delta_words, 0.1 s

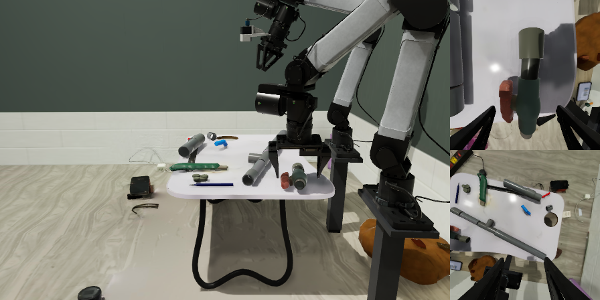R 122 41 1203, -41 91 -2, -18 -6 98, 63. L 178 281 831, 6 98 18, 99 -4 -12, 95. Camera 319, 0 26 97, 100 0 0

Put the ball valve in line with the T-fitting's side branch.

R tipaway 0 close 1 L left 7 down 18 away 5 tipaway 1 tipleft 2
